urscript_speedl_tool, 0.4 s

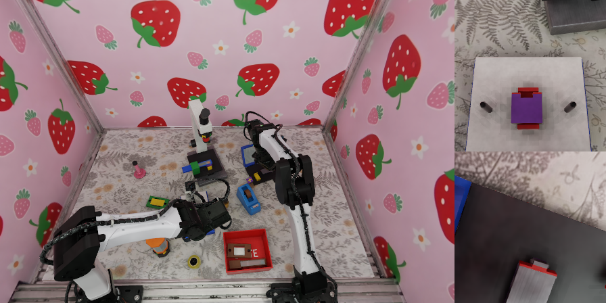R 175 839 617, 30 95 11, 67 -13 -73, 40. L -116 776 388, -16 71 69, 98 0 22, 42. Camera 884, 0 77 64, 100 1 0

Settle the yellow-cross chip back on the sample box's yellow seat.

speedl(in_tool([-0.013, -0.006, -0.020, 0.11, -0.11, -0.69]), a=5) # right
rq_move(148) # right
speedl(in_tool([0.000, 0.000, 0.000, 0.00, 0.00, 0.00]), a=5) # left
rq_move(141) # left
